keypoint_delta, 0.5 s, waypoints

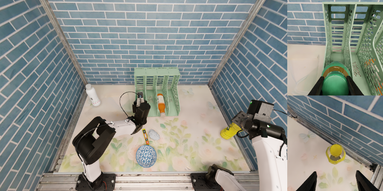R 524 549 278, 57 70 42, 60 0 -80, 64. L -17 639 491, -7 24 97, 100 -2 8, 38. Camera 800, 1 77 64, 100 -1 0

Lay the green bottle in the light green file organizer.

R499501500499499504504499496 L504561454498519493511517496
